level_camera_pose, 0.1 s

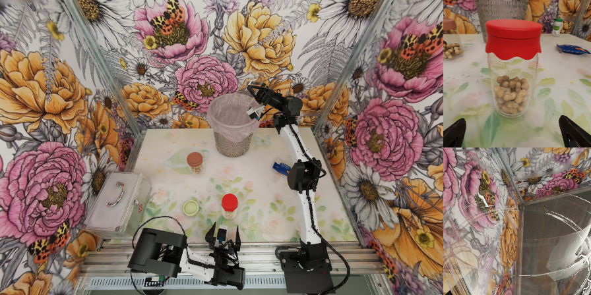R 113 447 671, -88 -41 24, -6 -39 -92, 80. L 8 833 224, 21 17 96, 98 -4 -20, 95. Camera 909, -1 78 62, 100 1 0
R528612418412459524494461408080 L502708306521517596598496480095

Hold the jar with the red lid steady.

R528613419412459523518425437065 L502709308520513597598501479095
